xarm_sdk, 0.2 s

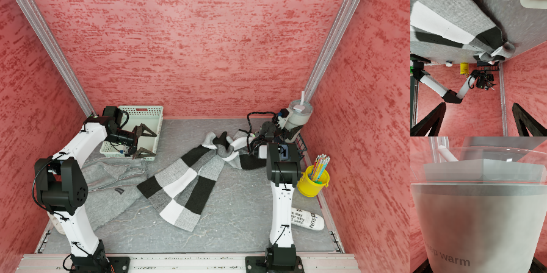R 557 -477 182, 41 -90 16, -91 -41 1, 85. L 401 145 204, 10 -84 -53, 99 7 8, 94. Camera -130 -65 887, 64 0 -76, 0 -100 0
right.set_servo_cartesian([557.5, -476.7, 182.1, 4.0, -80.6, 110.5])
right.set_gripper_position(768)
left.set_servo_cartesian([401.4, 144.5, 204.1, 171.3, 57.2, 86.9])
left.set_gripper_position(846)

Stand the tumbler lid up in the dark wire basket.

right.set_servo_cartesian([556.5, -477.0, 153.4, 25.9, -81.6, 87.9])
right.set_gripper_position(591)
left.set_servo_cartesian([401.3, 144.5, 204.2, 171.3, 57.2, 86.8])
left.set_gripper_position(850)
